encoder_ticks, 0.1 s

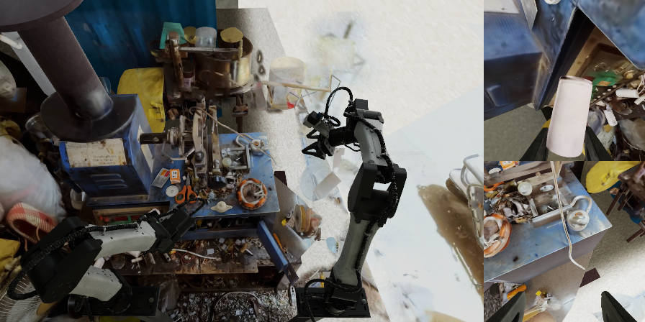R joints -10 123 112 -67 -49 -74, 469 -264 164, 26 71 -65, 94 -35 -1, 67. L joints -43 83 27 -26 -54 11, 239 272 35, 61 53 -59, -46 -37 -81, 32. Camera -142 -29 933, 57 -1 -82, 0 -100 2
1936,3449,3317,1290,1495,1206,67,1556,2997,2359,1753,1438,2175,32

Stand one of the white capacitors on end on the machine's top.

1936,3449,3317,1290,1495,1206,67,1548,2972,2408,1741,1424,2372,21
